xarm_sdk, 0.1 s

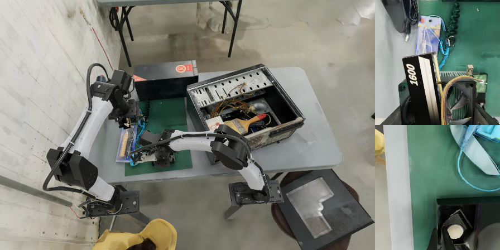R 168 114 33, 1 26 -97, 100 5 3, 3. L 319 223 218, 30 2 -95, 5 -100 -1, 75. Camera -187 -2 979, 50 -3 -87, -7 -100 -1
right.set_servo_cartesian([167.7, 114.4, 32.5, 178.5, -14.8, 93.4])
right.set_gripper_position(32)
left.set_servo_cartesian([318.7, 222.8, 218.2, -179.4, -17.4, 2.7])
left.set_gripper_position(694)

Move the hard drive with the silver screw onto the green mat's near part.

right.set_servo_cartesian([167.2, 114.5, 33.3, 178.6, -14.7, 93.3])
right.set_gripper_position(224)
left.set_servo_cartesian([318.5, 222.5, 218.2, -179.5, -17.3, 2.7])
left.set_gripper_position(631)
